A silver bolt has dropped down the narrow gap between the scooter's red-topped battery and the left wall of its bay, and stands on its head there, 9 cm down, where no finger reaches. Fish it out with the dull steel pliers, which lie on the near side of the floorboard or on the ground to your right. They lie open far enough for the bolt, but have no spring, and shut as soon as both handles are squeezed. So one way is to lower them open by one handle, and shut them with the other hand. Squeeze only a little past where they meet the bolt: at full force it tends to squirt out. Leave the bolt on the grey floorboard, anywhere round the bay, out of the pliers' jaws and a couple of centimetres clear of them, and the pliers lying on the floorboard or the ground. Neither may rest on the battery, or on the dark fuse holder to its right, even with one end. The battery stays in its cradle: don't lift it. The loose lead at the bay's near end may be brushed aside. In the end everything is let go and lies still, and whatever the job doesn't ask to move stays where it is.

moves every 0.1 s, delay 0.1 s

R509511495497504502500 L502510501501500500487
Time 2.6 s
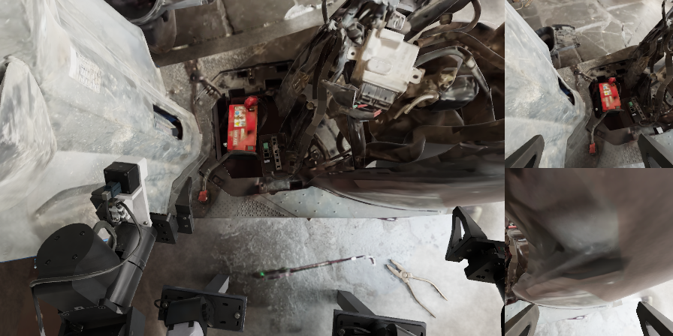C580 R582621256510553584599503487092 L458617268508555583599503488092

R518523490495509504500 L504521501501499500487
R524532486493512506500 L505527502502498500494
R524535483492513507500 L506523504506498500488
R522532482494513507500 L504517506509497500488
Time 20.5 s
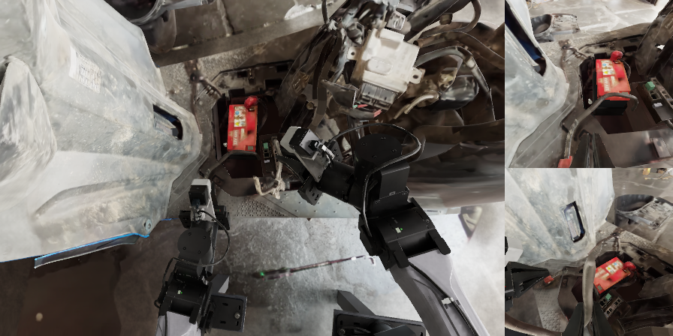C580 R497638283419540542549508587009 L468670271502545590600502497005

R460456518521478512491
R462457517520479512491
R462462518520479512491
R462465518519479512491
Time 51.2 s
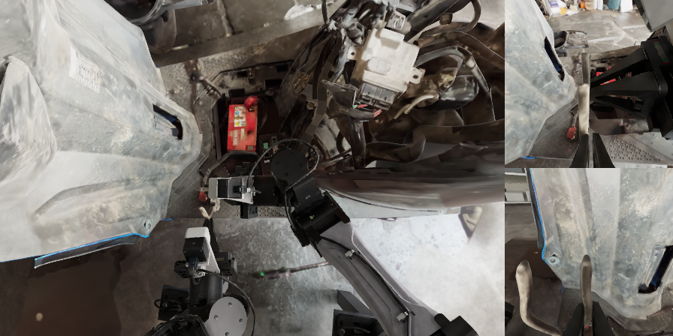C580 R465647263402519502501493600009 L472644250494538592600501506005

R500484513503505499492 L491499493499496503500
R499485515503505499492 L491500494499497503500
R499486516503506499492 L492499495499497503500
R499487516504506499492 L492498496500498503500
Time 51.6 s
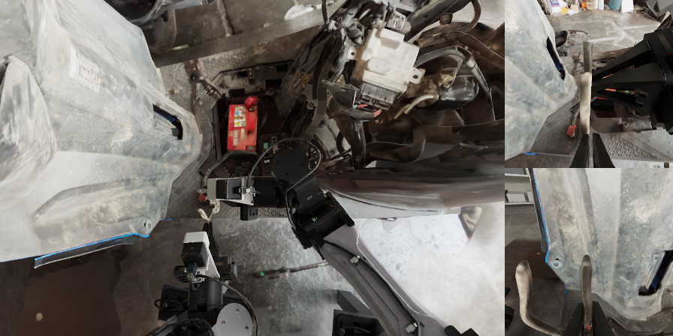C580 R465643263402520502500494600009 L472643248492539592600501508005

R500487515504506499492 L493498496500498503500
R499486516504506500492 L493498496500499503500
R499488516504506500492 L493499496499499503500
R499491516504506500492 L493499497499499503500
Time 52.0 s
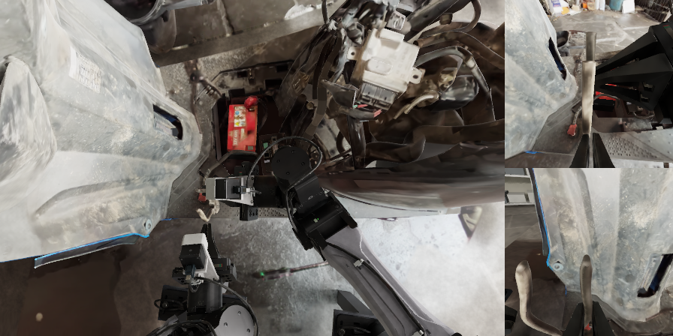C580 R465641263402520502500493600009 L471643248492539592600501509005

R499493516504506499492 L494499497500499503500
R499494516503506499492 L494500498500499503500
R499494516504506500492 L494500498500499503500
R499493516504506500492 L495500498
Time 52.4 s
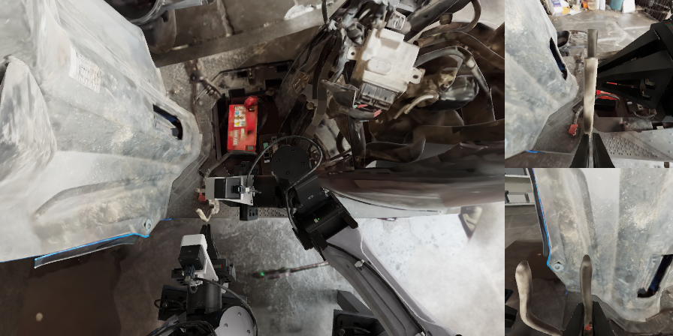C580 R465640263402520502500494600009 L471643248491539592600502509005

R499495516504506500492 L496500499
R500498514503505499492 L498499499
R500502511502504499492
R501504507501503499492
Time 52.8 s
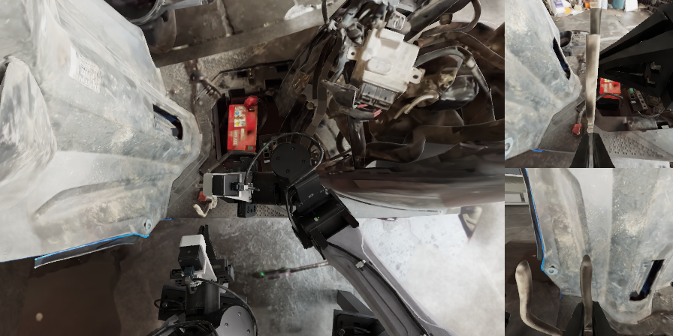C580 R464637265402519505504490599009 L470643247490539592599504510005

R501506505
R501506503
R501505502
R500505501
